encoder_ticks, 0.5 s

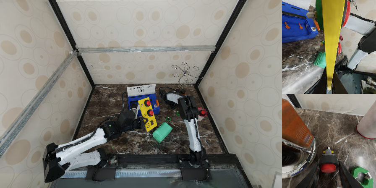R joints 17 137 100 -55 50 95, 457 -295 28, 20 -74 -65, -97 -25 -2, 44. L joints -56 60 47 -17 2 -51, 192 13 243, 47 -73 -50, -31 -67 68, 8. Camera -135 40 883, 65 1 -76, 0 -100 -1
2244,3606,3188,1422,2617,3127,44,1413,2726,2577,1856,2067,1467,8

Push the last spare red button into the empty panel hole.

2244,3606,3192,1421,2616,3126,31,1413,2726,2577,1856,2067,1467,0
